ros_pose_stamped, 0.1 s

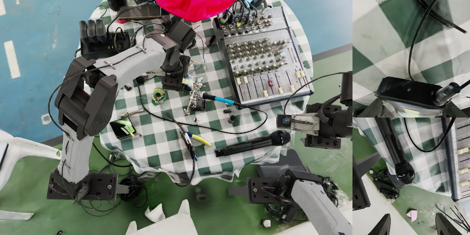R 157 -319 174, 18 6 -98, 98 -8 18, 56. L 358 10 31, 7 -25 -96, 97 -20 12, 71. Camera -13 22 803, 29 0 -96, 2 -100 0
right_pose: {position: {x: 0.1571, y: -0.3189, z: 0.1739}, orientation: {x: 0.730, y: 0.677, z: 0.088, w: 0.040}}
right_gripper: {position: 0.0556}
left_pose: {position: {x: 0.3583, y: 0.0104, z: 0.0314}, orientation: {x: 0.773, y: 0.621, z: -0.052, w: 0.122}}
left_gripper: {position: 0.0714}

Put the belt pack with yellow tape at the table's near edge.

right_pose: {position: {x: 0.1572, y: -0.3187, z: 0.1739}, orientation: {x: 0.729, y: 0.677, z: 0.088, w: 0.040}}
right_gripper: {position: 0.0566}
left_pose: {position: {x: 0.3595, y: 0.0077, z: 0.0245}, orientation: {x: 0.773, y: 0.620, z: -0.051, w: 0.124}}
left_gripper: {position: 0.0708}
